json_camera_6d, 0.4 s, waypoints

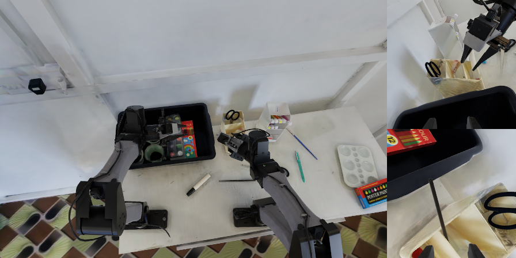R 158 39 861, -36 -38 85, 46 -87 -19, 33. L -38 6 783, 96 -7 26, 10 99 -11, 29. Camera 900, -2 -49 -87
{"right": {"position": [0.158, 0.039, 0.861], "rotation": [-0.811, -0.325, -0.486, 0.462, -0.866, -0.191], "gripper": 0.033}, "left": {"position": [-0.038, 0.006, 0.783], "rotation": [0.251, -0.131, -0.959, 0.104, 0.989, -0.108], "gripper": 0.029}}

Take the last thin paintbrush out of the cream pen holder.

{"right": {"position": [0.148, 0.040, 0.856], "rotation": [-0.827, -0.259, -0.499, 0.396, -0.899, -0.190], "gripper": 0.033}, "left": {"position": [-0.038, 0.006, 0.782], "rotation": [0.251, -0.132, -0.959, 0.104, 0.989, -0.108], "gripper": 0.029}}
